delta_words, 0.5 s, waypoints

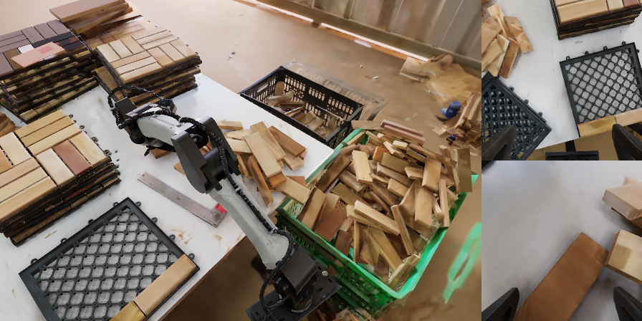R -219 689 706, 22 74 63, 95 -3 -30, 93. L -443 424 184, -22 89 39, 84 -2 54, 94. Camera 727, 0 74 67, 100 0 0

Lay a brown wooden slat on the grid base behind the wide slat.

R left 3 down 19 near 1 tipaway 0 open 1 L right 0
